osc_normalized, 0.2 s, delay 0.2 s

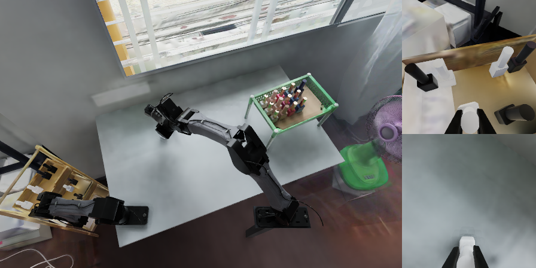R 357 182 80, 30 55 -78, 88 -47 1, 17. L 106 741 -341, 45 68 -58, 84 -54 2, 17. Camera -146 -3 962, 47 1 -88, 1 -100 -1

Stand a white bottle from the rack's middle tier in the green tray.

[0.018, -0.067, 0.100, 0.008, -0.006, -0.032, 0.95, -0.015, -0.050, 0.078, 0.082, -0.073, -0.101, 0.98]
